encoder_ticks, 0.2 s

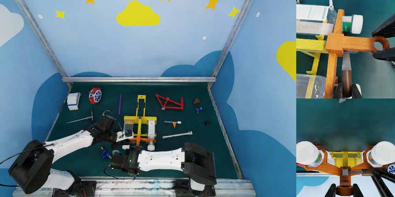R joints 81 98 65 -48 45 -101, 177 -8 94, 70 -3 -71, 5 100 1, 23. L joints -33 84 42 -18 34 45, 219 51 72, 4 -69 -72, -100 -5 -1, 12. Camera -99 -61 871, 63 -1 -78, -1 -100 0
2968,3166,2787,1503,2560,897,23,1669,3002,2526,1848,2440,2555,12

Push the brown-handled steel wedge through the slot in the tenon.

2968,3166,2787,1503,2560,897,12,1665,3003,2526,1852,2438,2554,0
